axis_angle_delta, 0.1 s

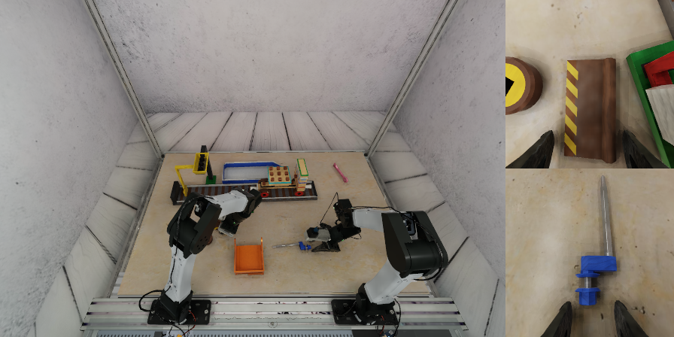R 224 -176 16, -8 66 -75, 99 11 0, 39. L 312 184 14, 13 48 -86, 96 -27 0, 66. Camera -125 54 880, 66 1 -75, 0 -100 -1

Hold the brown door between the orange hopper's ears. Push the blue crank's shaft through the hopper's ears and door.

right position: -0.4 0.4 0.2; rotation: 0.85 0.53 0.01 1.8; gripper: 3.9
left position: 0.1 -0.2 -0.1; rotation: -0.21 0.24 -0.95 0.7; gripper: 6.7
